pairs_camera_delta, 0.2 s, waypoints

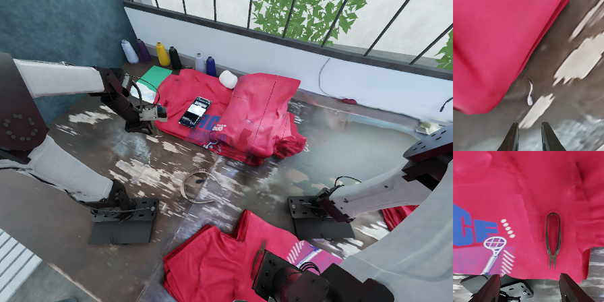R 110 270 329, 7 51 86, -88 -37 29, 57. L -310 -83 626, 18 42 89, 20 87 -45, 23. Camera 563, 1 -49 -87

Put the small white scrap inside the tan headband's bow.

R: position x=+0 y=+0 z=+0 rotation rx=+0.4 ry=+0.1 rz=-0.2 grip=+1 | L: position x=-1 y=+8 z=+5 rotation rx=-2.1 ry=-1.1 rz=+1.3 grip=-1
